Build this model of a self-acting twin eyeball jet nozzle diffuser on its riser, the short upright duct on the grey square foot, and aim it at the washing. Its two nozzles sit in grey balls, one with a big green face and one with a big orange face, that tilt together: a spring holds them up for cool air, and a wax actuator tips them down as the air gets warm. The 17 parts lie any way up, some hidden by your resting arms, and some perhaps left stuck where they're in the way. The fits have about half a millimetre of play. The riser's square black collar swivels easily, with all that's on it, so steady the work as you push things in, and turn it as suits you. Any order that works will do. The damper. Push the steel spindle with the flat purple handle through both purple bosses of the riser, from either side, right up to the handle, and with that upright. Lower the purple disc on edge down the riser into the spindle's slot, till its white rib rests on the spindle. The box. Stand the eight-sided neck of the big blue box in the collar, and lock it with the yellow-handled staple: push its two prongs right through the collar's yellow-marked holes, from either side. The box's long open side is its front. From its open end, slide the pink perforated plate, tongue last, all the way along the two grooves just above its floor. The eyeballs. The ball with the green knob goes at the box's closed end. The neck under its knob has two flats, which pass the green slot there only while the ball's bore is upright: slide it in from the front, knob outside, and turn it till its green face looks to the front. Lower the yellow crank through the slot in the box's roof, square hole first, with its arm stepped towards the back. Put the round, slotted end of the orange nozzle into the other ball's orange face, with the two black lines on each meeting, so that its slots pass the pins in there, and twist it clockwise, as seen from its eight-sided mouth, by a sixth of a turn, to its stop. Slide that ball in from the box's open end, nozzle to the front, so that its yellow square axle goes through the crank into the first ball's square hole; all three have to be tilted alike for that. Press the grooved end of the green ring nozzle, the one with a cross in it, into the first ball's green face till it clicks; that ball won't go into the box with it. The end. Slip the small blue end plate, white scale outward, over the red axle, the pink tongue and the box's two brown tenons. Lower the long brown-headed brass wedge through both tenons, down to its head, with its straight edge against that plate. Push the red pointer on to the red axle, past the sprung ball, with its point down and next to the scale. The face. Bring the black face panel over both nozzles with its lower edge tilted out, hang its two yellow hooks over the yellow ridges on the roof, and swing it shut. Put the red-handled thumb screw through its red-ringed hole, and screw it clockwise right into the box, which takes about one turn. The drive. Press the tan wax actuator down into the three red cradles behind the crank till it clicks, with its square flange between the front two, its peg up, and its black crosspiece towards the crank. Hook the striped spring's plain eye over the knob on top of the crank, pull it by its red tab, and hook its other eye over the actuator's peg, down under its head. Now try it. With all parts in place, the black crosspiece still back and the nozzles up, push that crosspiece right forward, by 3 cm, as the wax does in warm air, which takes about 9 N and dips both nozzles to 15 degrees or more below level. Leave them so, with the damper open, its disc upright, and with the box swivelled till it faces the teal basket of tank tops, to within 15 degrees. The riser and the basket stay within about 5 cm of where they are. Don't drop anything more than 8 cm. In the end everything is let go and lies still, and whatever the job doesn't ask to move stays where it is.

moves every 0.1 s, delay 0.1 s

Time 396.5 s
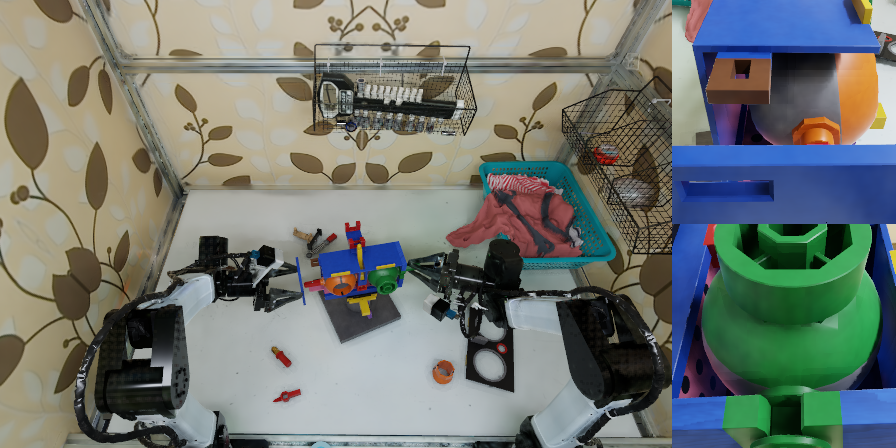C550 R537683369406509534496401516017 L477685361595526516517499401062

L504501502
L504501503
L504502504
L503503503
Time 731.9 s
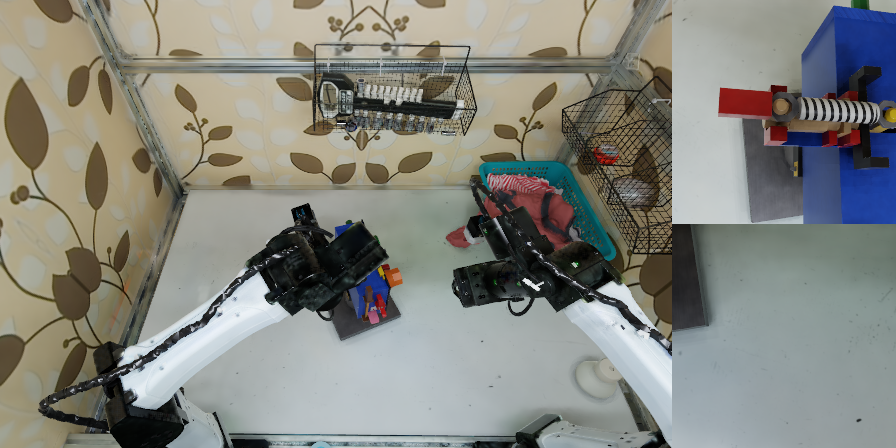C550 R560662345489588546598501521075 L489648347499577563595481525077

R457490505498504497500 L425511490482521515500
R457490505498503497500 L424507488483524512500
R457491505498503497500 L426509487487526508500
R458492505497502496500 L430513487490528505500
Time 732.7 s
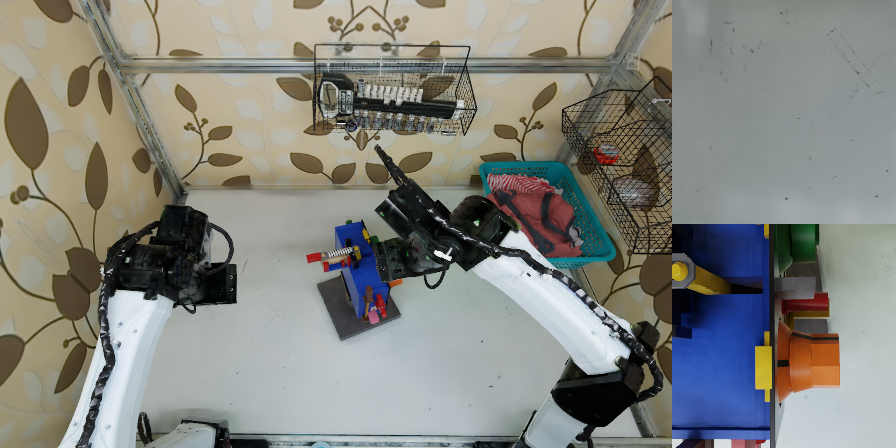C550 R524652351485588545597504524075 L437662341496593537600502505077

R481502499497501493500 L486526514512522498500
R491504498497501492500 L493514516513518499500
R502508496497501492500 L501501516512514499500
R506508496498501492500 L504496513511510500500
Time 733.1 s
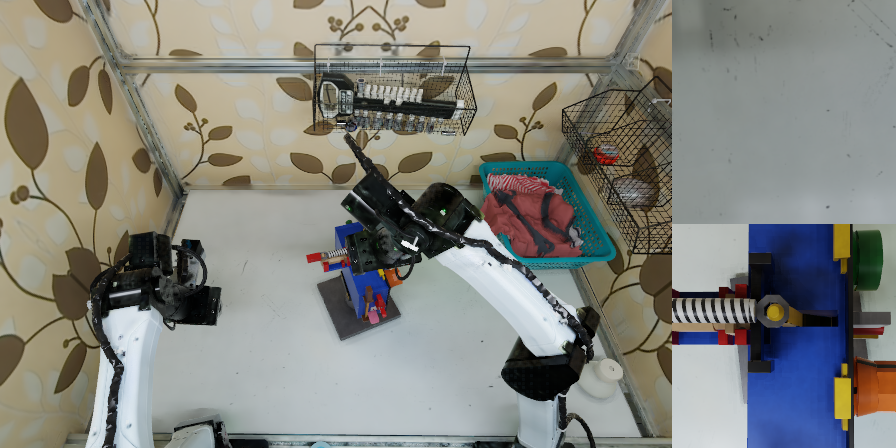C550 R514649352484588544597505525075 L430674341504592538600500491077

R507509496498501493500 L504494510509507500500
R505508497499501494500 L504495507507504499500
R504508499499501495500 L504496505506503499500
R504508499499500495500 L504497505506502499500
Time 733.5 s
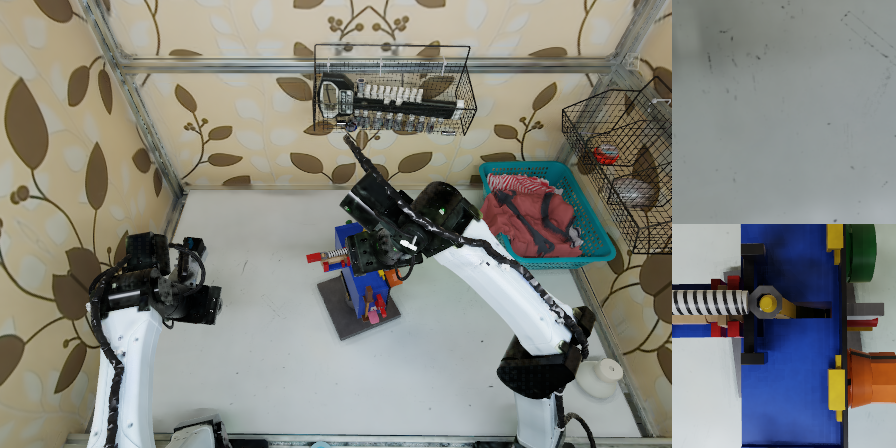C550 R515649351487589543597503524075 L430673343505591541599501485077

R503507499499500495500 L503497504505502499500
R502507499499500496500 L502498503503501499500
R501506500499500497500 L501499503
R502504499
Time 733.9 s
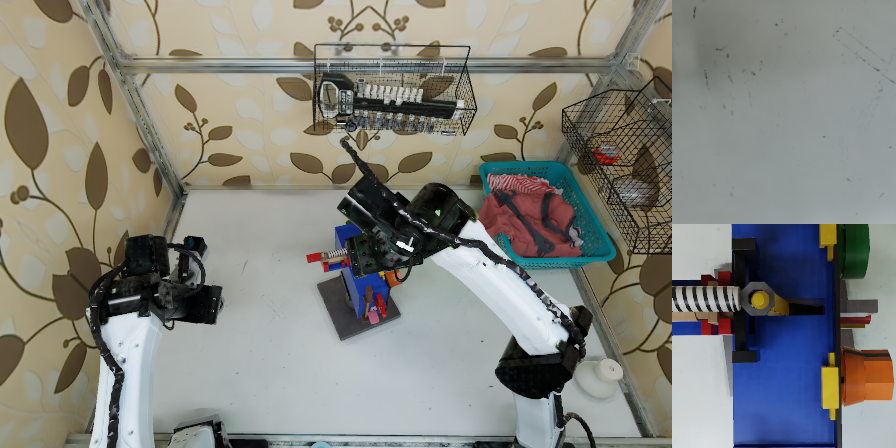C550 R515650351489589543597500524075 L431672344507589545599501484077

R502502499
R502501499
R501498500
R501498500
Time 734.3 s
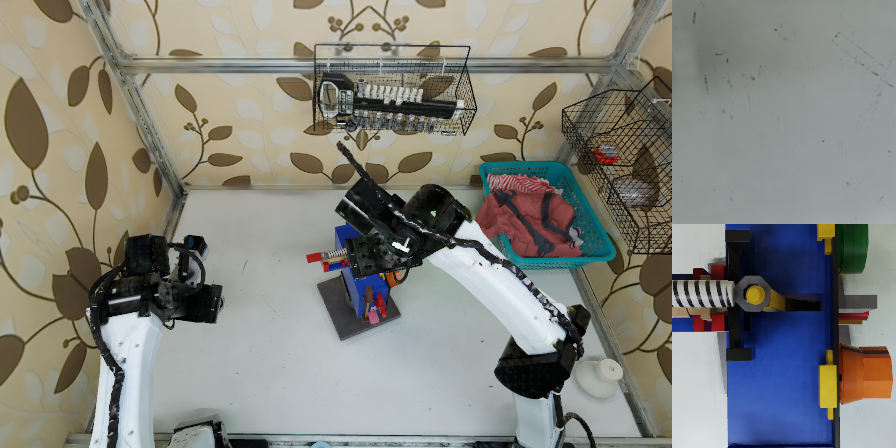C550 R515651351491590543597499523075 L431672344507589546599501483077

R501498500
R501498500
R501498500
R500498500
hold
R501498500
R501498500
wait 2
R500498499
hold
R499510506
R497521512
R494530518
R489529524503499503500
R486524525504498505500
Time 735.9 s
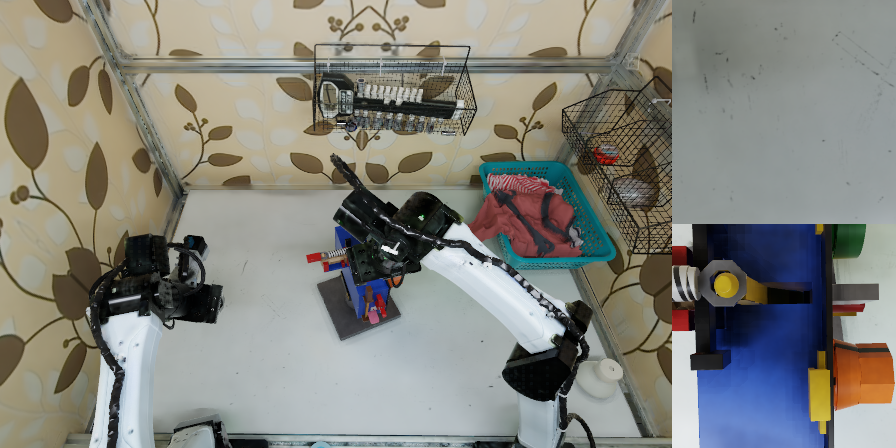C550 R517660353496592539597495522075 L431672344507589546599501484077

R484519523505497507500
R485514519505497507500
R486511515504497507500
R487504511504497506500
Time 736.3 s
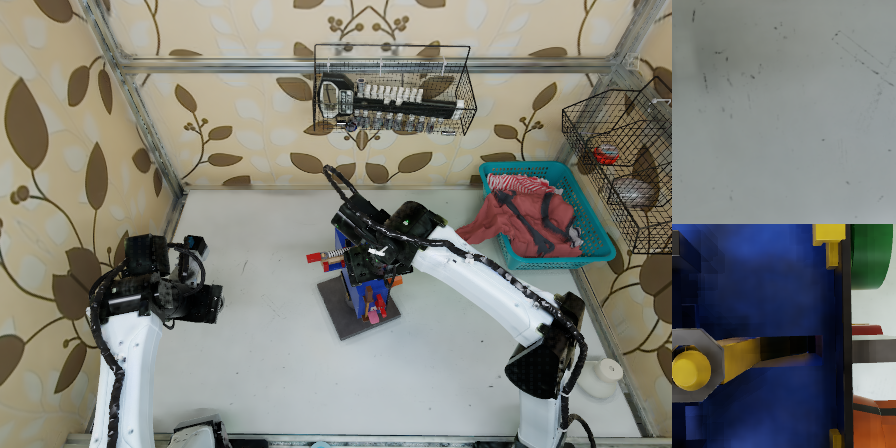C550 R515670359496592540597494522075 L431672344507589545599500484077

R489501509503497506500
R492498506503498505500
R494498503502498504500
R495498502501498503500
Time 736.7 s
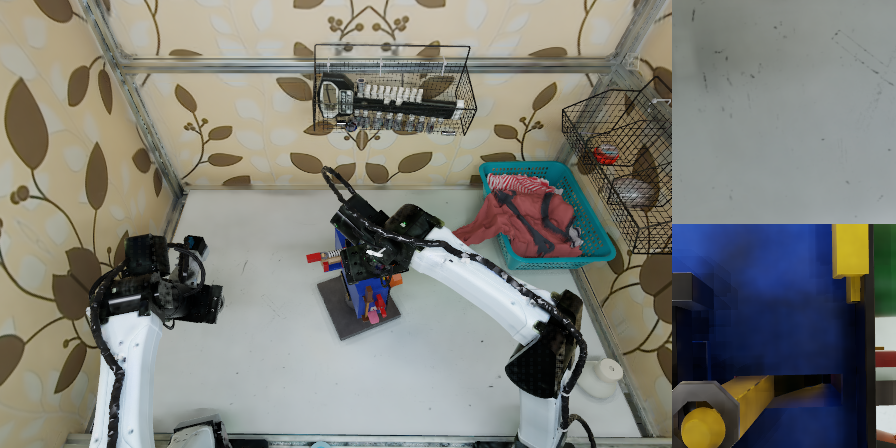C550 R514672361494591542597496523075 L431672344507589545599500484077

R495498501501498503500
R495497501501498503500
R495497501501498503500
R496498501501498503500
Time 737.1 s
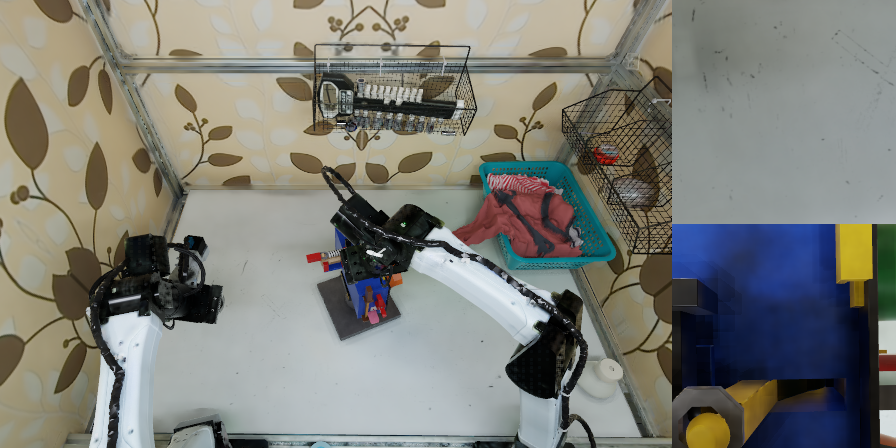C550 R513672361493590542597497523075 L431672344507589545599500484077

R497498500
R499498500
R499498500
hold
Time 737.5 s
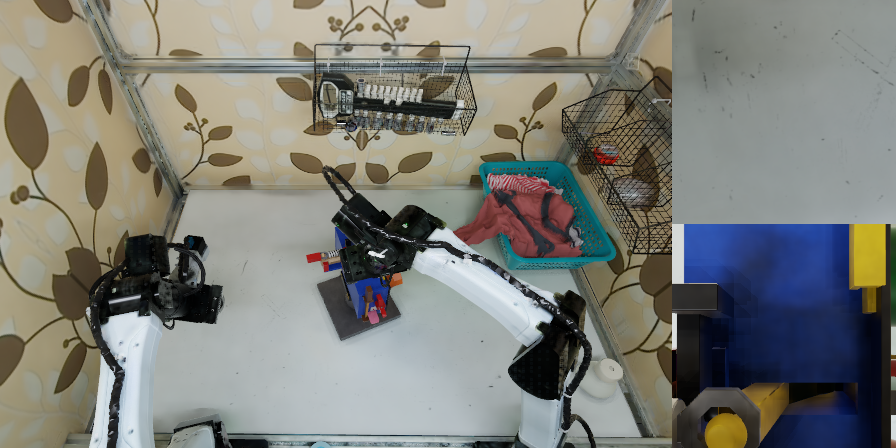C550 R512671361490590543597499525075 L431672344507589545599500484077

hold
R500501500500500499495
R500500500500500499495
R500500500500500499494
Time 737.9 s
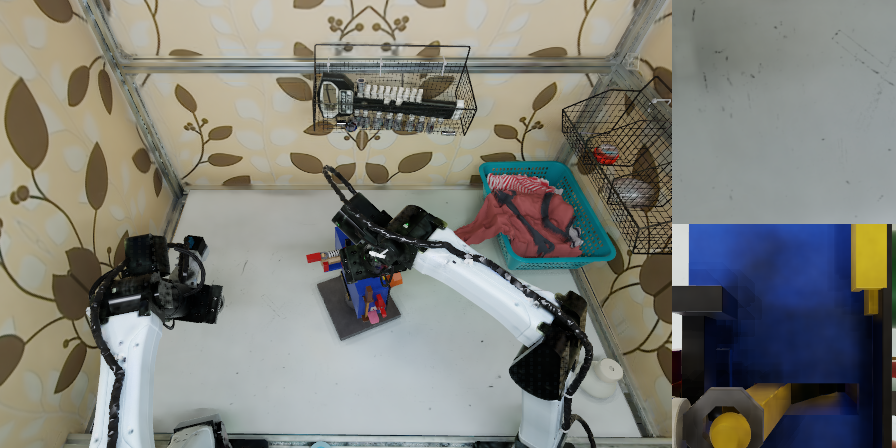C550 R512671361490590543597499525072 L431672344507589545599500484077

R501500500500500499494
R502500501500500499494
R504500501500500499494
R505500501500500499494
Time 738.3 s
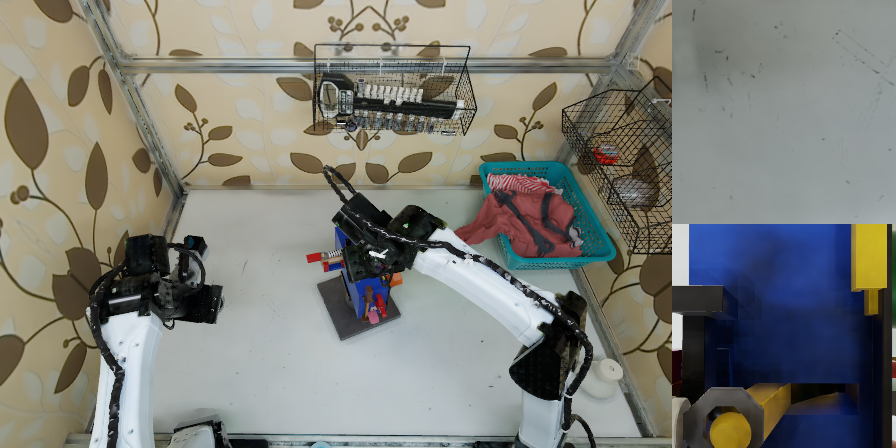C550 R512671361490590543597499525064 L431672344507589545599500484077

R507500501500500500494
R508500501500500500494
R509500501499501499494
R510501501499501499494
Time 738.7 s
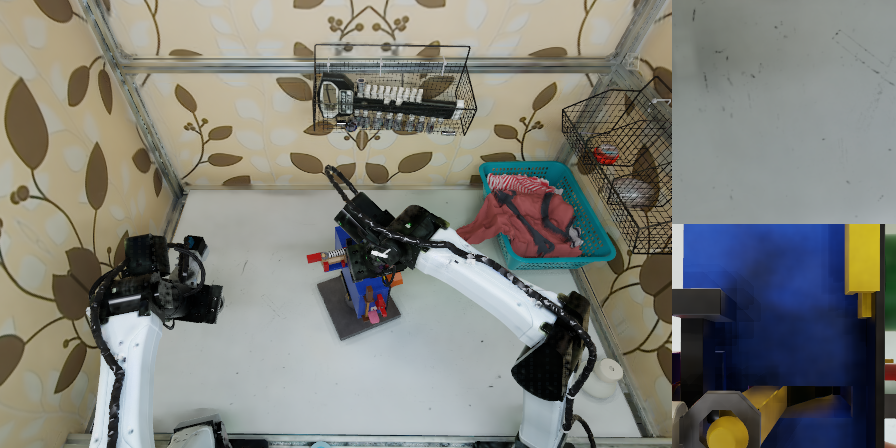C550 R513671362489590543597500525056 L431672344507589545599500484077

R511500501499501499494
R510500501499501499494
R509501501500501499494
R508501501500502499494
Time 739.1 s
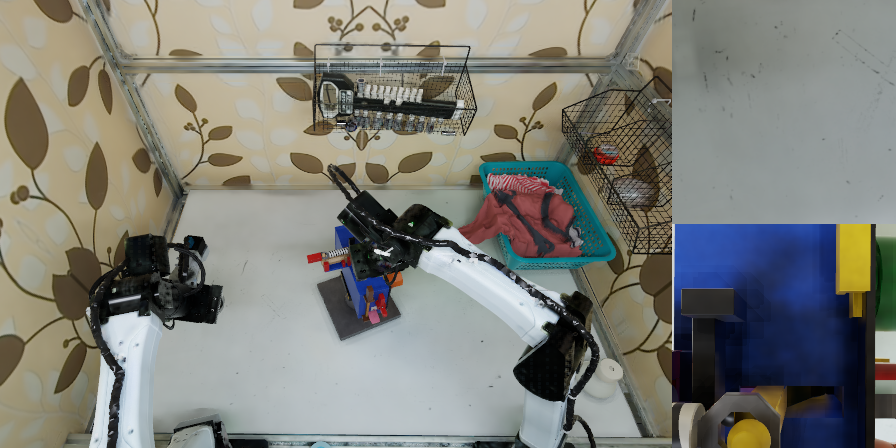C550 R514671362488590543597500526051 L431672344507589545599500484077

R507500501500502499494
R507501500499502499494
R506500500500502499494
R505500500500502499494
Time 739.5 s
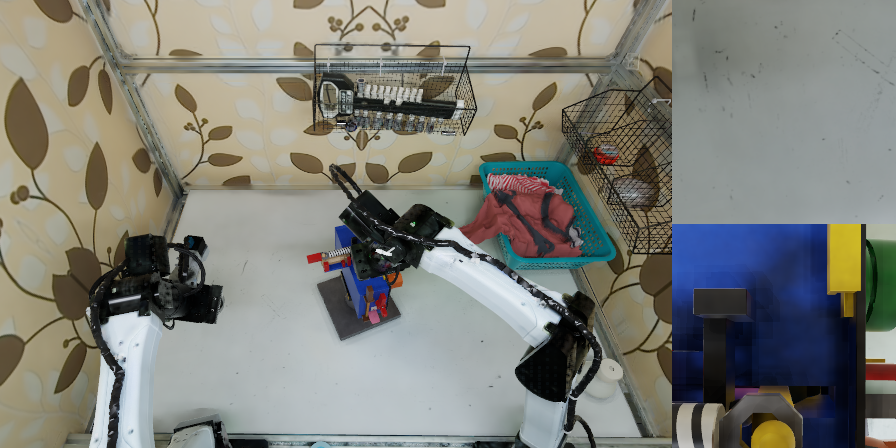C550 R515671362489590543597500526044 L431672344507589545599500484077

R505500500500501499494
R504501500500501499494
R503500500500501499494
R503500499500501499494
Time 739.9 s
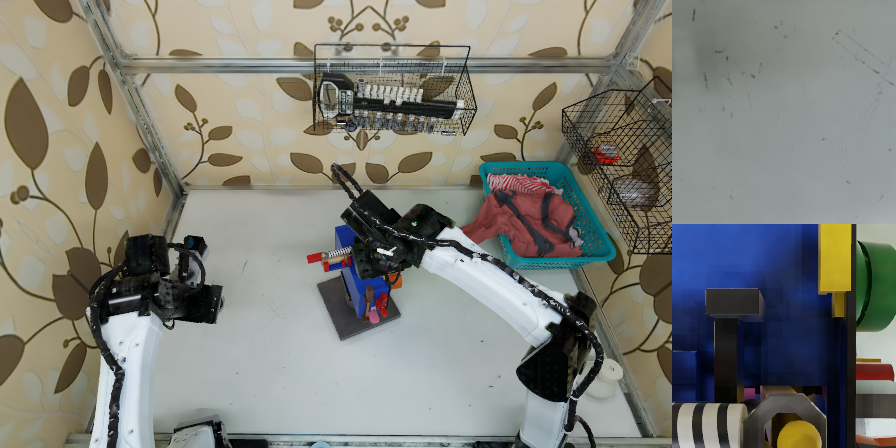C550 R515671362489590543597500525039 L431672344507589545599500484077

R502500499500501499494
R502501499499501499494
R501500499499501499494
R501500499499500499494
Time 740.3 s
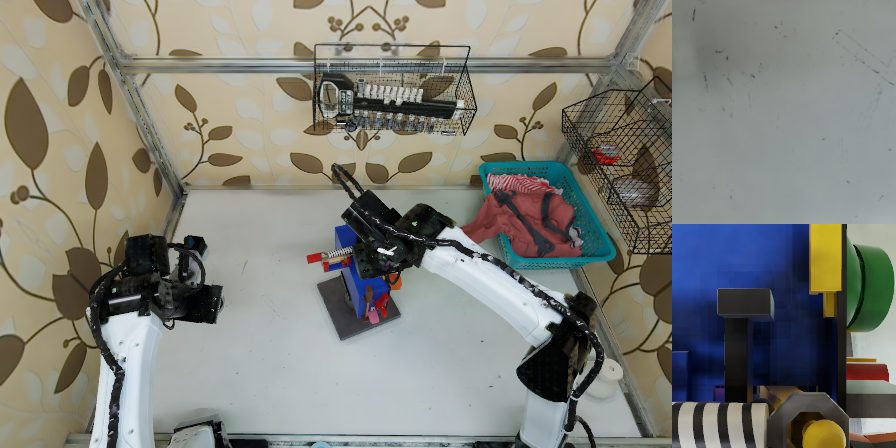C550 R516671362490590543597499525034 L431672344507589545599500484077

R500500499499500500494
R499500499500500500494
R498500499500500500494
R498500499500500500495
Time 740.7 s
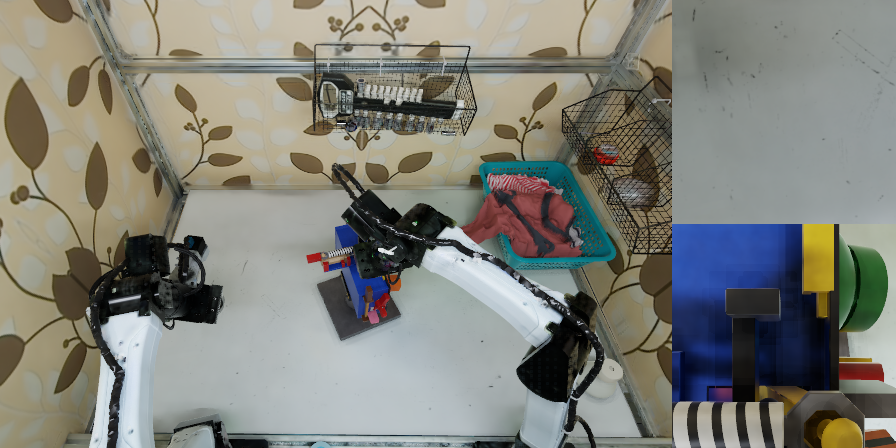C550 R516671362490590543597499525030 L431672344507589545599500484077

R499500499500500500495
R499500500500500500507
hold
R500499502500495500500
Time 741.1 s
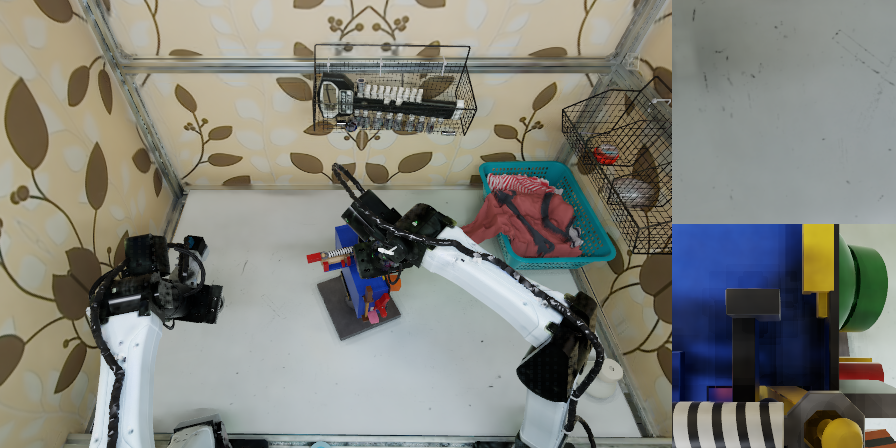C550 R516671362490590543597499524030 L431672344507589545599500484077

R502499503500491500500
R502499503500486500500
R503500503500482500500
R502500502501485500500
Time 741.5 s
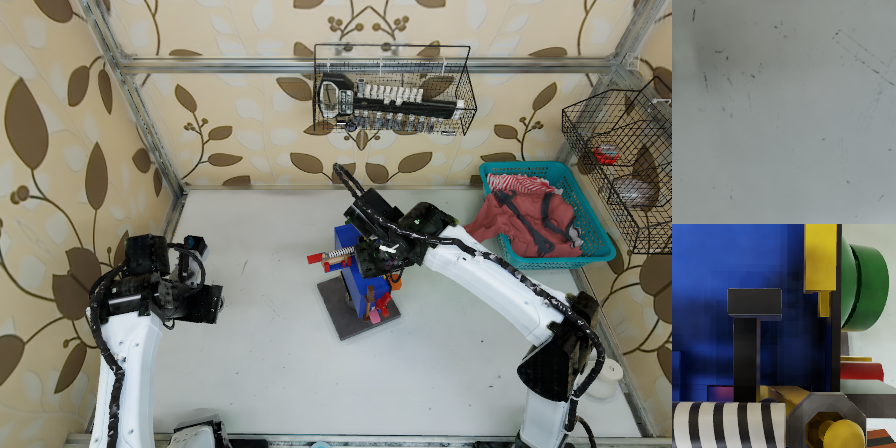C550 R517671363488590542596499529030 L431672344507589545599500484077

R501500501501489500500
R500500500501493500500
R500500500501495500500
R500500500501495500500
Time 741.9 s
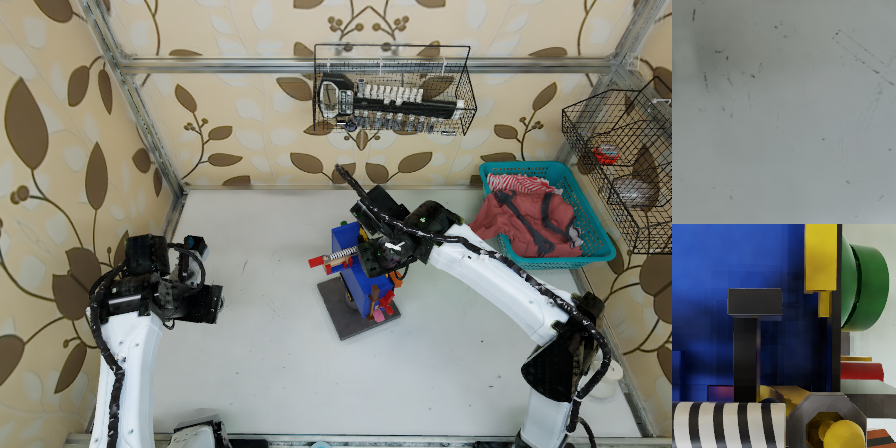C550 R517671363485590541593499536030 L431672344507589545599500484077

R500500500501496500500
R500500500501496500500
hold
hold
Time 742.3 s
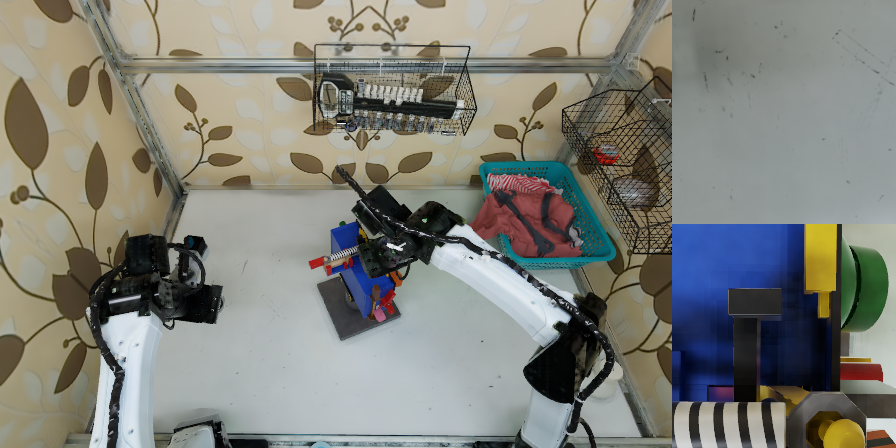C550 R517671363484590541592499539030 L431672344507589545599500484077

hold
hold
hold
R500500499499500500505
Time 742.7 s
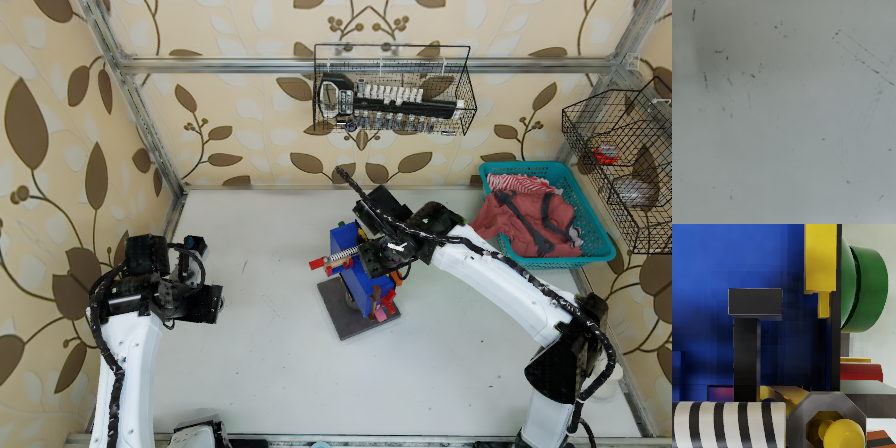C550 R517671363484590541592498540030 L431672344507589545599500484077

hold
hold
hold
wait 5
R500499500500501500515
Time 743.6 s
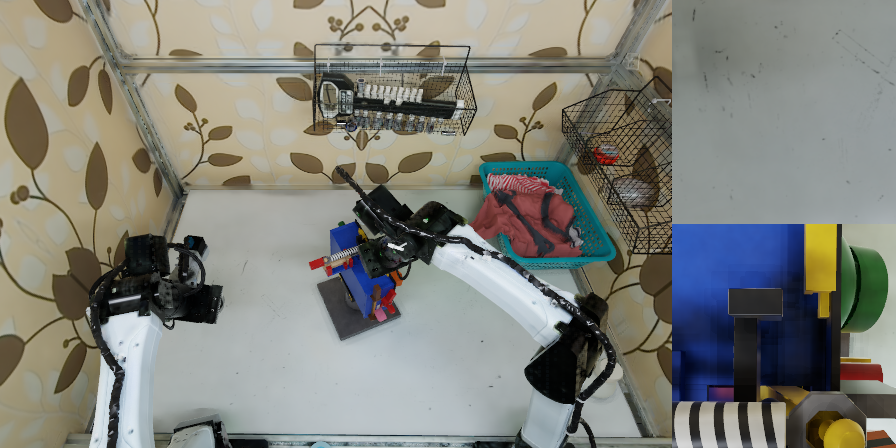C550 R517671363483590541592499540030 L431672344507589545599500484077

R500499500500500500515
R501499501501501500510
R497497505503501502500
R495497506503500502500
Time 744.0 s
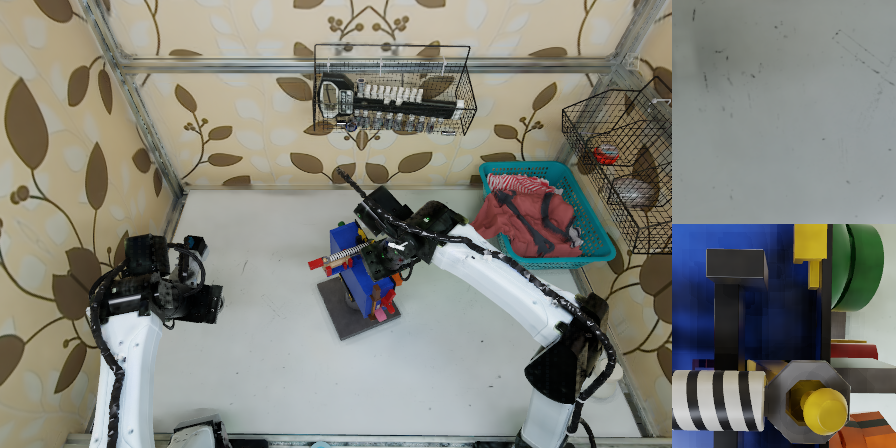C550 R519672362486591538591498540044 L431672344507589545599500484077

R495497506503500502500
R495497506503500502500
R495497506503500502500
R496497505503500502500
R497498504
R498499503
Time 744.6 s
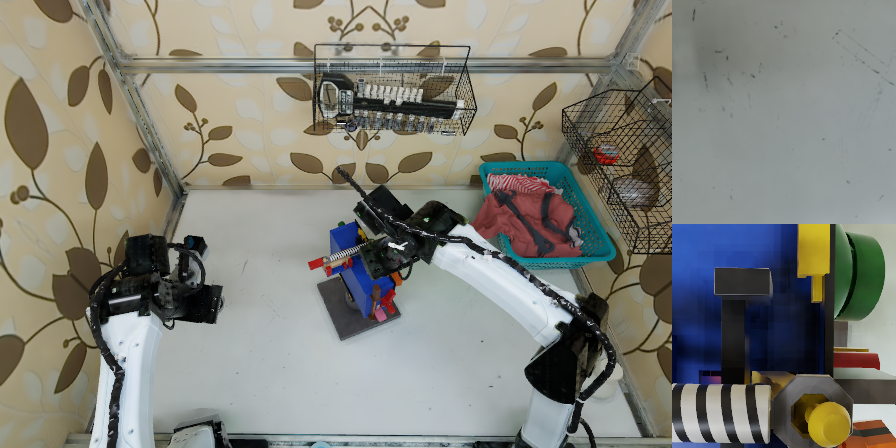C550 R518671363484590540592498540044 L431672344507589545599500484077

hold
hold
hold
hold
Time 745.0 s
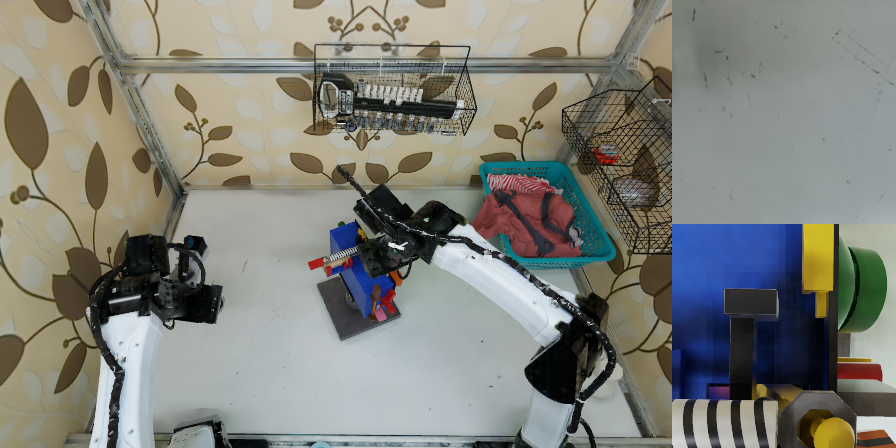C550 R517671364483590541592499540044 L431672344507589545599500484077

hold
R502501499
R502501499
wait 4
R503489494
R504478489
R520472483500502500500
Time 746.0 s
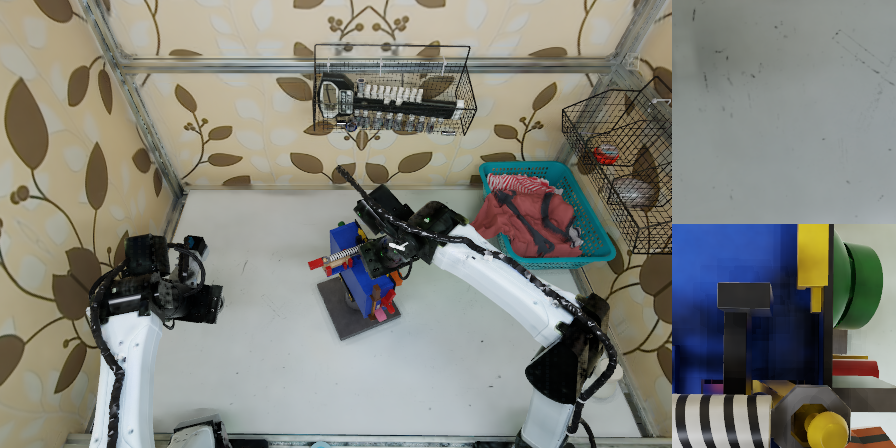C550 R518670363484590541592498540044 L431672344507589545599500484078

R535470480501504501500
R555480475500507501500
R567492475499509500500
R571502478498509499500
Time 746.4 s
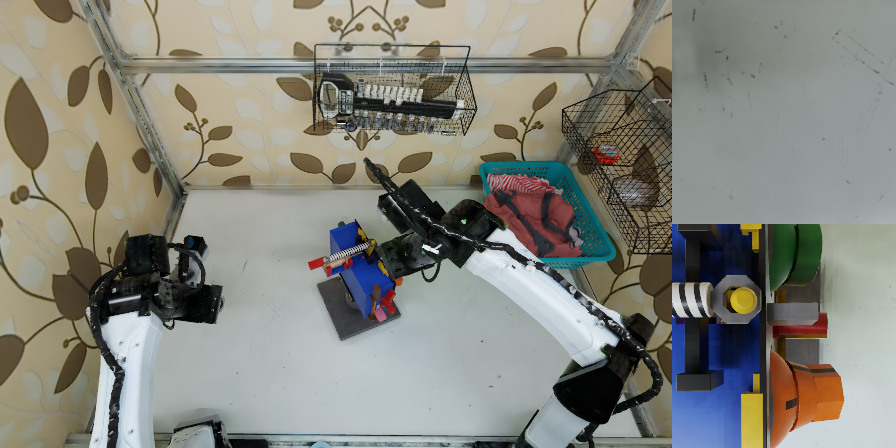C550 R533661356485588544594499535044 L431672344507589545599500484078

R567506480498508499500
R563509481498506499500
R561511480498505500500
R560515481498504501500
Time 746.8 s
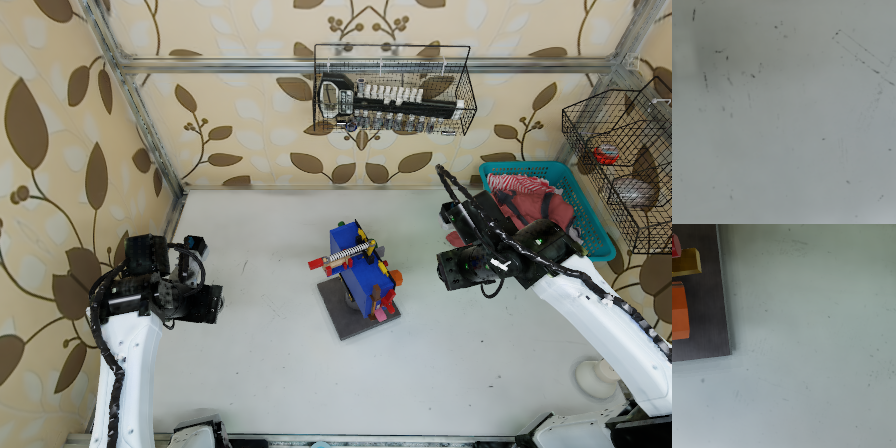C550 R555661350491588546597497523044 L431672344507589545599500484078

R558518481498503501500
R555520483498502502500
R553520484499501502500
R547518487500499502500
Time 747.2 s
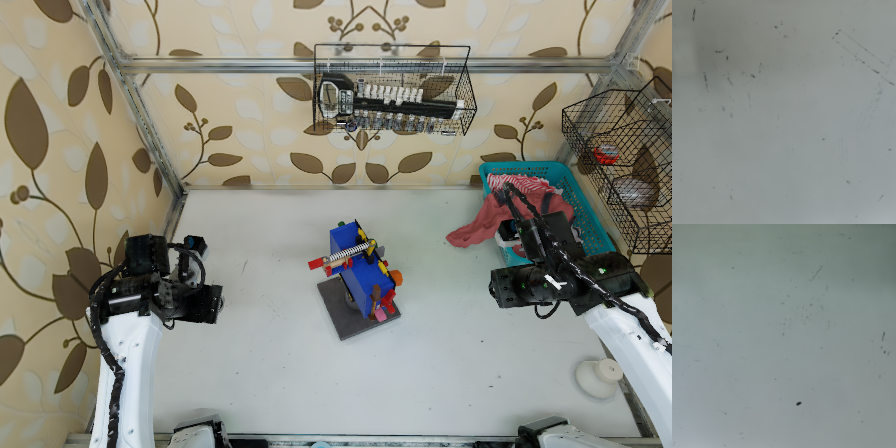C550 R580667343498589546599496511044 L431672344507589545599500484078

R540516490500497502500
R524511496501495503500
R513508500501493503500
R500505503501492504500
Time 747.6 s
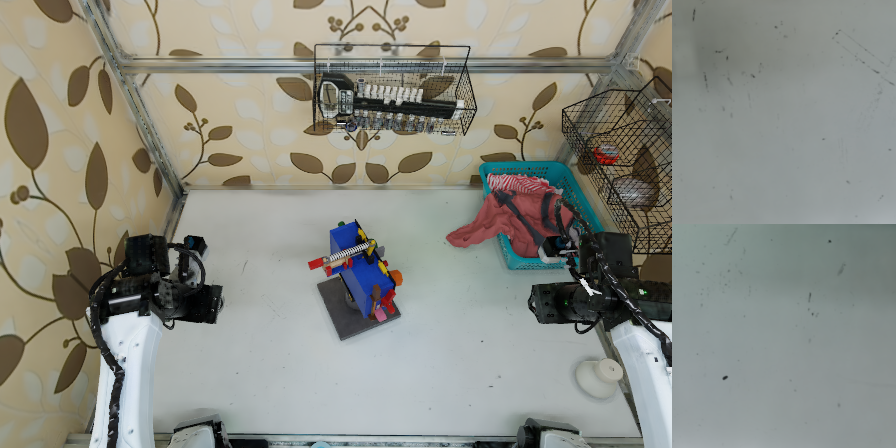C550 R597671338503589545600496503044 L431672344507589545599500484078

R494502505501493504500
R492501505501494504500
R493501505500496504500
R493501505500497504500
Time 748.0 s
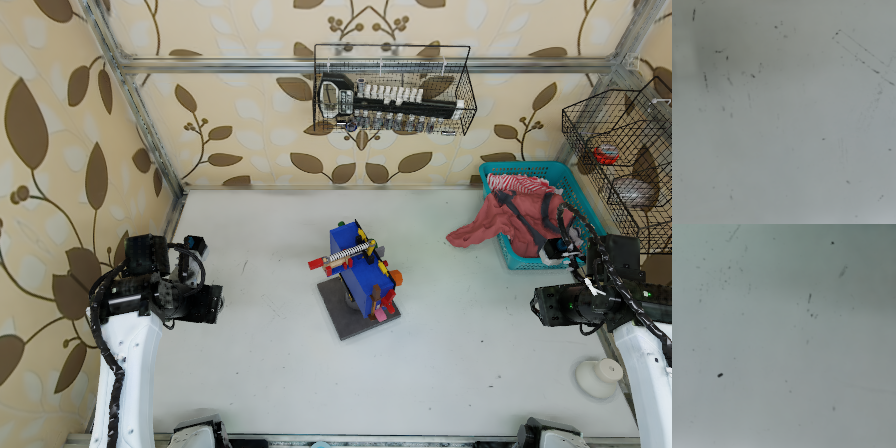C550 R597672338500589546600496508044 L431672344507589545599500484078

R493501504500498504500
R495501504500498503500
R497502503
R498502503
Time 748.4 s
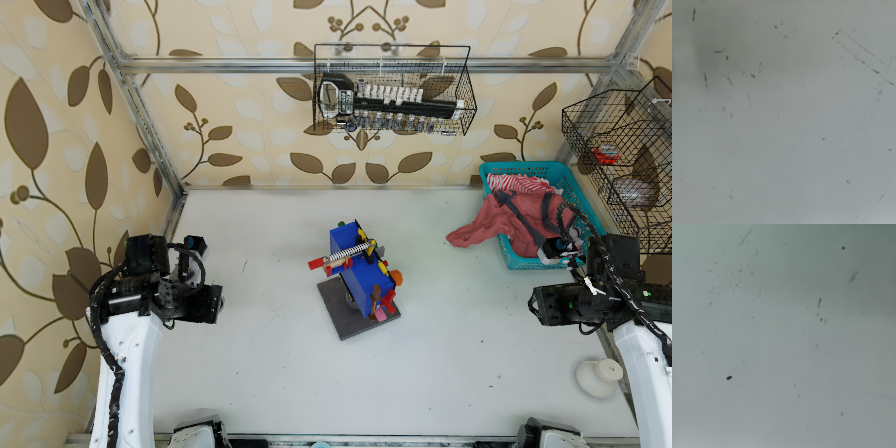C550 R596672338497588547600498510044 L431672344507589545599500484078

R499501502
hold
hold
hold
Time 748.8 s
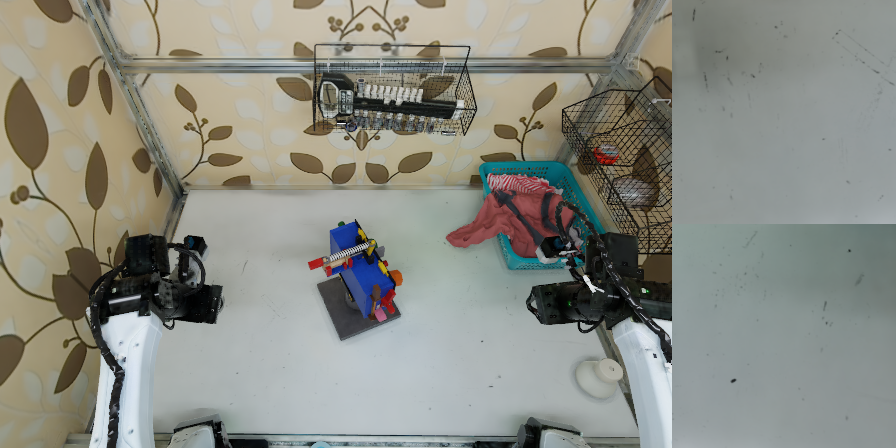C550 R595672339496589546599499510044 L431672344507589545599500484078

hold
hold
hold
hold
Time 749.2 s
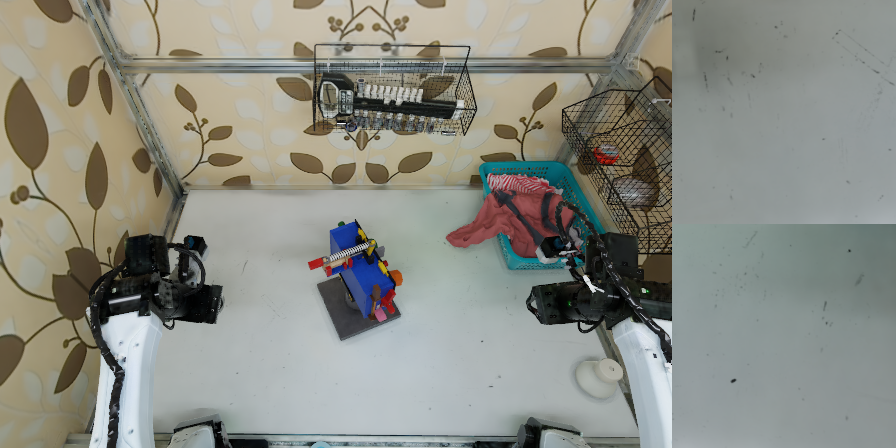C550 R595672339496589546599499510044 L431672344507589545599500484078

hold
hold
hold
hold
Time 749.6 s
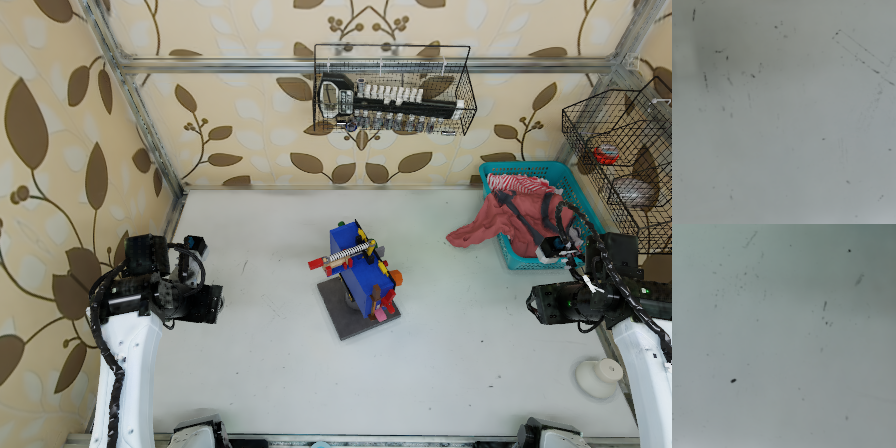C550 R595672339496589546599499510044 L431672344507589545599500484078

hold
hold
hold
hold
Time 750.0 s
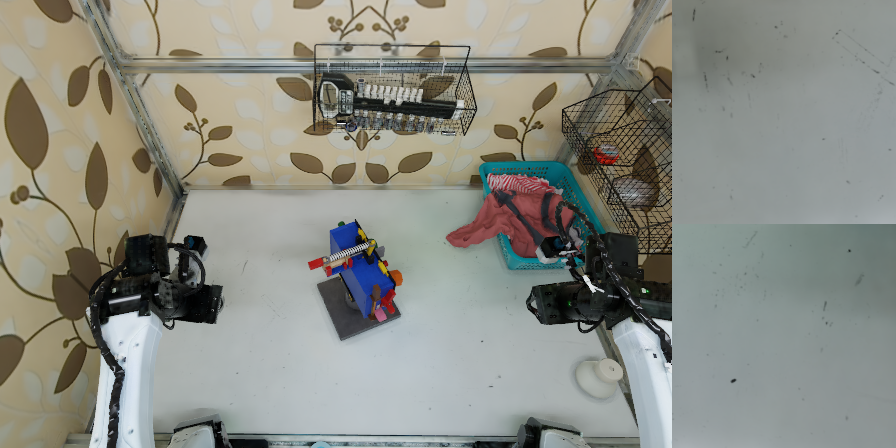C550 R595672339496589546599499510044 L431672344507589545599500484078

done
